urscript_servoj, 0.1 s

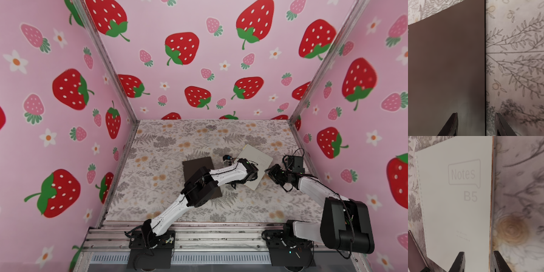R joints -6 75 32 -14 -21 41, 302 -282 57, 54 30 -79, -50 -64 -58, 30. L joints -60 145 121 -85 -36 -72, 292 -6 31, 39 52 -76, 19 -85 -48, 40. Camera -113 68 887, 63 0 -77, 0 -100 -1
servoj([-0.1113, 1.3164, 0.5609, -0.2475, -0.3685, 0.7213]) # right
rq_move(175) # right
servoj([-1.0506, 2.5345, 2.1128, -1.4810, -0.6319, -1.2491]) # left
rq_move(149) # left

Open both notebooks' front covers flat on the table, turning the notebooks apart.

servoj([-0.0671, 1.3504, 0.5125, -0.1598, -0.3306, 0.7558]) # right
rq_move(176) # right
servoj([-1.0281, 2.4414, 1.9775, -1.3549, -0.6519, -1.2160]) # left
rq_move(150) # left
